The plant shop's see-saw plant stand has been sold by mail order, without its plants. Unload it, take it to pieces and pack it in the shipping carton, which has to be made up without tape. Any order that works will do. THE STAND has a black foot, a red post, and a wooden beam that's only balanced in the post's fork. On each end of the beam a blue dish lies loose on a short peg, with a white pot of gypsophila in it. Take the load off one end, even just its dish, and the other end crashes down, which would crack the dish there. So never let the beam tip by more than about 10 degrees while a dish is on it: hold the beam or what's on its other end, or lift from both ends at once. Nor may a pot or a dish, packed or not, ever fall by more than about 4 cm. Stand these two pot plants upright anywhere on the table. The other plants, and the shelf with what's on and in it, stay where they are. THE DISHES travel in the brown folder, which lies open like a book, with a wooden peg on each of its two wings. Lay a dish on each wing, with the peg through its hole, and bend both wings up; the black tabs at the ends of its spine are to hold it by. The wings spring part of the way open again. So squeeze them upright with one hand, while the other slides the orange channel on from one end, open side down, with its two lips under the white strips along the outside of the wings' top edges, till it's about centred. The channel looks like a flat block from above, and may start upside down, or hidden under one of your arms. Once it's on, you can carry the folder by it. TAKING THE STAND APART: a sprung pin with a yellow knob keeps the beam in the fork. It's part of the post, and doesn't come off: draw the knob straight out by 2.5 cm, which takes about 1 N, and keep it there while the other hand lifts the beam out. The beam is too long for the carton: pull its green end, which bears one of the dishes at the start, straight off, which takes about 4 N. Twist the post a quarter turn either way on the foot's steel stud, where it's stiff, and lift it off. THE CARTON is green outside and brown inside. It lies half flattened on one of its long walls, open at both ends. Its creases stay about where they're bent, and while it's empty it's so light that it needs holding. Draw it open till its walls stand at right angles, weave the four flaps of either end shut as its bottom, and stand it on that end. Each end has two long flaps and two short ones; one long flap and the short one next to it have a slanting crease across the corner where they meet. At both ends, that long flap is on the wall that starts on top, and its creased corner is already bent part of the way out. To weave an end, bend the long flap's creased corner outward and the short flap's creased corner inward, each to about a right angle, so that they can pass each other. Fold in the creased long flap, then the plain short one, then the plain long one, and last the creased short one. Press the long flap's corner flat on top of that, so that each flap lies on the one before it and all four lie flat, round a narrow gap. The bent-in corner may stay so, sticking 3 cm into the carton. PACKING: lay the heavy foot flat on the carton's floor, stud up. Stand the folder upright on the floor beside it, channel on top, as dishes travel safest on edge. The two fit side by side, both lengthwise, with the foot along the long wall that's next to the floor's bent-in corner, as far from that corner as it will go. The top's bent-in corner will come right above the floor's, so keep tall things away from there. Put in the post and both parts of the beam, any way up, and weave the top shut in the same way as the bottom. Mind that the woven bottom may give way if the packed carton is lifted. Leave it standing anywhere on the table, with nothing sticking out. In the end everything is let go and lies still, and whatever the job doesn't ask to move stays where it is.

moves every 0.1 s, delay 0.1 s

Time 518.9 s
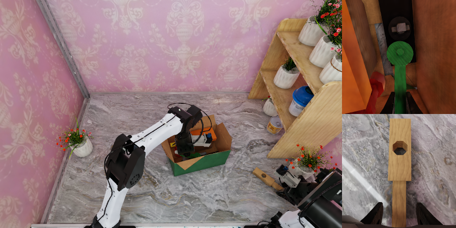C551 R617718324467588533571501570048 L518701356518598493512491401016

L488516495498501507490
L488513495498501506490
L489510495499501506490
L488509495499501506490
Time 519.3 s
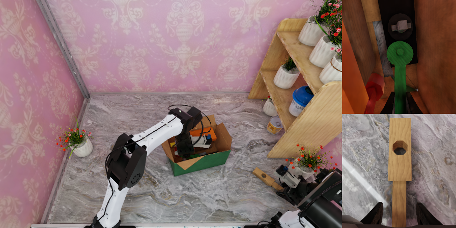C551 R617719324467588533571500570048 L518704356517598492512490401016

L488509495498501506490
L488508494498501506490
L488508494498501506490
L488508494498501506490
L488508494498501506490
L488508494498501506490
L489507495498501506490
L491505496499501504490
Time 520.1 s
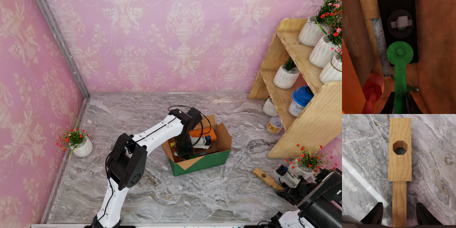C551 R617719324467588533571500570048 L517705355515598492512490401016

L494503497499501503490
L496502498
L498500499
L498500499
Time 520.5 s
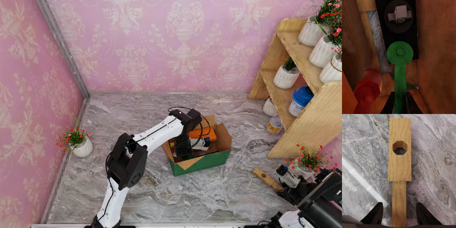C551 R617719324467588533571500570048 L516706355513599491511490401016

L498500499
L498500499
L498500499
L498500499
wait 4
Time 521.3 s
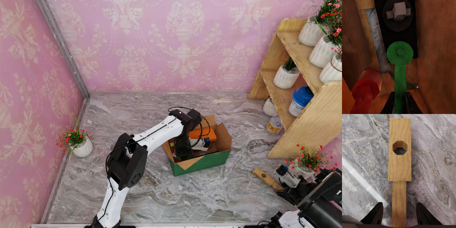C551 R617719324467588533571500570048 L515706355512599491511489401016

hold
hold
R500500500499500500460
R500500500499500500460
R500500500500500500479
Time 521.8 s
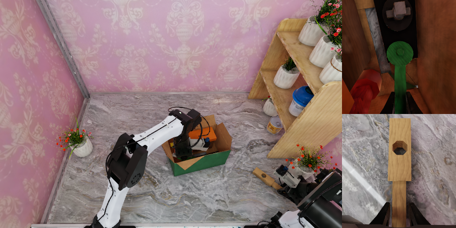C551 R617719324467588533572500570017 L515706354512599491511489401016

R501500500500500500491
R501500500500500500491
R500500500500500500491
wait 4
L501500500500500500514
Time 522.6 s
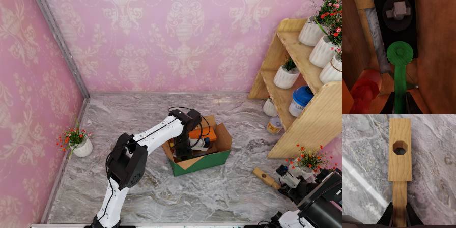C551 R617719324467588533572500570017 L515706354512599491511489401016

hold
L501500500500500500496
L501499500500500499488
L501498500501500499494
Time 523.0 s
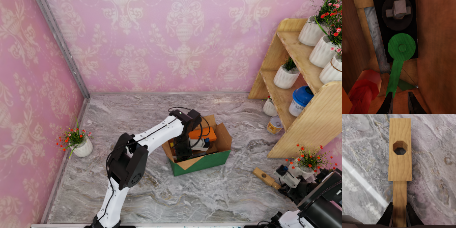C551 R617719324467588533572500570017 L515706354511599490511489401015

L501498500
L501498501
L500498501
L501498501501500499513
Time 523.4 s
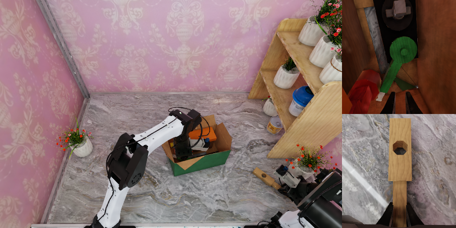C551 R617719324467588533572500570017 L515706354511599490511489401015

L501498500501500499513
L501498501501500499507
L501498500
L501498501
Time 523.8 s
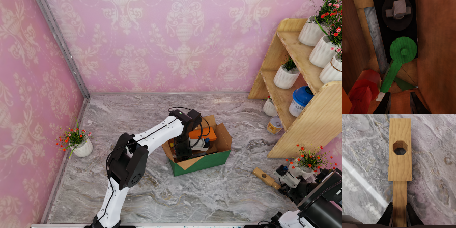C551 R617719324467588533572500570017 L515706354511599490511489401028

L501498501
L503486502502499494500
L506475503504498489500
L508463503506497484500
L510452503508497480500
R500498500 L508443503509496478500
R500496500 L507441503509496478500
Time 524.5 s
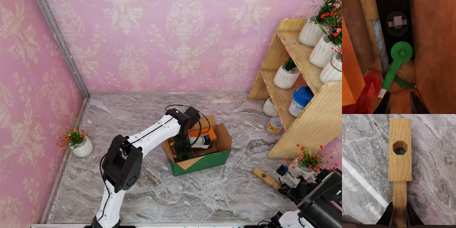C551 R617718324467588533572500570017 L517699355521598495511492401028

R500496500 L506457501506497484500
R500492500 L504459499504497486500
R500488500 L501458498504497487500
R501487500 L500458499504497488500
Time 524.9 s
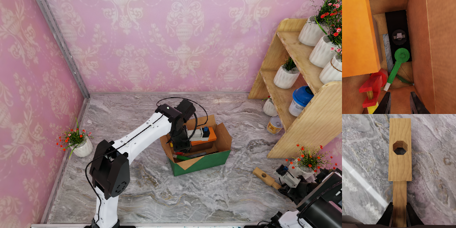C551 R616718324467588534572500570017 L517688355533594501512496401028

R501474502 L490447497506495485500
R501464502500499500490 L482440495507494482500
R498456502501497499490 L472445492506494481500
R494455501501495500490 L466454489505494482500
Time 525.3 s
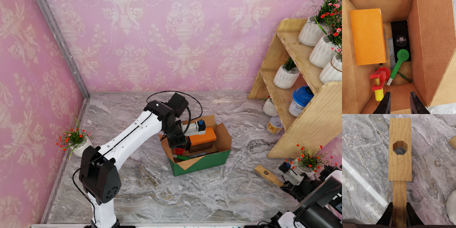C551 R618708325470588535571497570017 L512674355544589508518500402028

R489457499500494501490 L466465488503496483500
R489469498499494502490 L479476492503498486500
R487467499500493502490 L480481494504499485500
R485463500501491501490 L477484493505499484500
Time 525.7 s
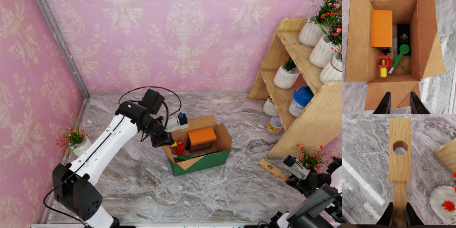C551 R617699326469588535569495572017 L501667353552584512525499403028

R484455503503490500490 L471483492506499482500
R487465503503492500490 L480480496508500485500
R483467503503491501490 L483485498509501483489
R479466504503490501490 L482494500510501482489
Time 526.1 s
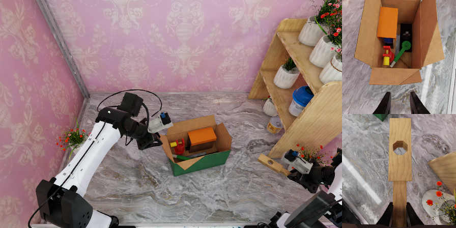C551 R613687327468588535563492577017 L490665352561577517529498404023

R477458507505488499490 L474501500509499480494
R483467505504491499490 L483495502510500484500
R479470506504491500490 L486491502513502483492
R475472508503490500490 L483492502514502482492
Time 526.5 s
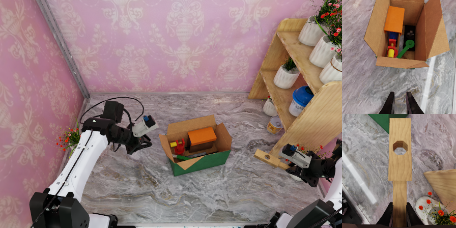C551 R608677329466587536555487583017 L481670352568570522535495406016

R470466512505488499490 L474498502513500480495
R479473509505492499490 L483494501512501484500
R476477510504493500490 L485493501513503484491
R472481512503492500490 L483493500514503483492
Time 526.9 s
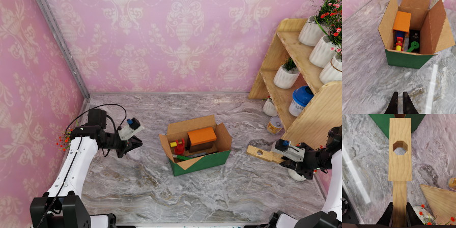C551 R600670332463586535543483589017 L472673354575560528539495408004

R465478517503489499490 L473499500513500481500
R477482515503494499490 L482499499511501485500
R479486517503495498490 L496495498509503489500
R477491521503494497490 L506490496508505492500
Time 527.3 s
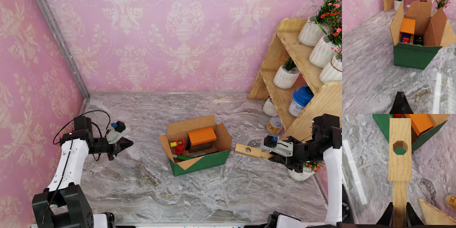C551 R588664335458585531532482593017 L463675355581547535542496409000

R468490525504491496490 L507490496507504494500
R480492522504495496490 L506492497505503495500
R481493525505496495490 L505493497504502495500
R478494527505495495490 L505494497503502495500
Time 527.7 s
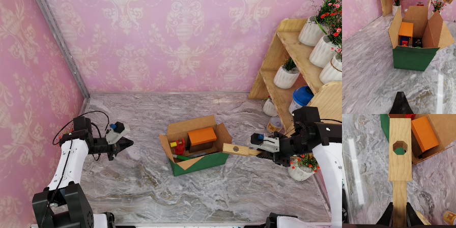C551 R578663338455585526520482596017 L463674355582545535540499408000

R468494531506491494490 L504494497503501495500
R479495527506495496490 L504494497503501496500
R479495528507496496490 L504494497503501496500
R476494529507495495490 L504495497503501496500
